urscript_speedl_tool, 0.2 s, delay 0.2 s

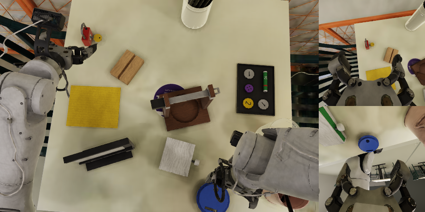R 184 771 -46, -5 96 -28, 92 -6 -38, 120. L -241 720 356, 17 59 79, 98 1 -21, 120. Camera 915, 0 97 23, 100 0 0

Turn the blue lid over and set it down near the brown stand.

speedl(in_tool([-0.004, -0.012, 0.084, -0.01, -0.02, -0.09]), a=5) # right
rq_move(1) # right
speedl(in_tool([0.000, 0.000, 0.000, 0.00, 0.00, 0.00]), a=5) # left
rq_move(0) # left
